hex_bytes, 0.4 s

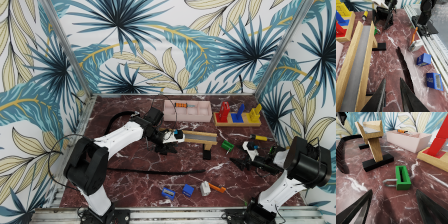R 362 832 406, -75 34 57, 61 2 79, 86. L 41 728 377, 73 67 -12, -16 -1 -99, 29. Camera 865, 1 77 63, 100 -1 0

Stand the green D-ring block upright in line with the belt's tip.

7EF7FB8EC7F38177FF157800800800800800800AE4
